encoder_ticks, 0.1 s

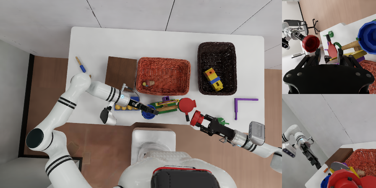R joints 30 53 -20 93 48 70 -147, 224 -151 238, 39 89 -24, 68 -45 -57, 48. L joints -40 -76 -56 -68 -134 81 11, 259 66 250, -28 -83 -49, 23 44 -87, 33. Camera 275 115 955, 8 1 -100, 5 -100 -1
2388,2650,1824,3108,2598,2845,374,48,1595,1184,1408,1272,525,2971,2174,33

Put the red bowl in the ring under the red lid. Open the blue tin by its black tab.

2322,2748,1856,3048,2596,2921,362,3,1618,1132,1377,1303,491,2996,2253,34
